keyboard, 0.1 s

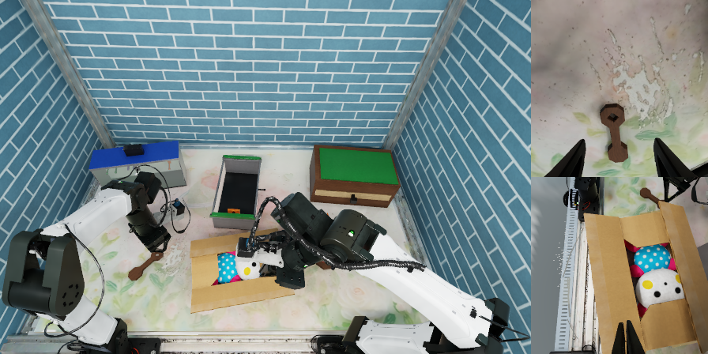R 13 615 242, -57 82 0, 0 0 100, 0. L -304 797 404, 5 100 -1, 72 -4 -69, 60. Camera 875, 2 77 64, 100 -2 0

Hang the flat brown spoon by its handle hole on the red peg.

L> a2 f1 s2 q1
